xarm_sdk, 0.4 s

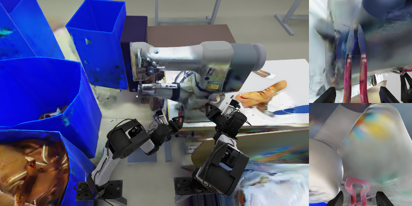R 344 -334 152, 95 21 -23, -1 -72 -70, 43. L 325 -183 61, 70 -70 -15, -14 -34 93, 58. Camera -121 -22 891, 56 -3 -83, -5 -100 0
right.set_servo_cartesian([343.6, -333.9, 151.8, -108.4, -42.8, -64.9])
right.set_gripper_position(400)
left.set_servo_cartesian([324.9, -183.1, 60.5, 99.5, -19.6, 41.7])
left.set_gripper_position(532)

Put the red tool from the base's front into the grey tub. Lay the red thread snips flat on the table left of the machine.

right.set_servo_cartesian([343.8, -334.2, 151.6, -108.4, -42.8, -64.9])
right.set_gripper_position(159)
left.set_servo_cartesian([325.2, -183.0, 60.3, 99.6, -19.6, 41.6])
left.set_gripper_position(212)
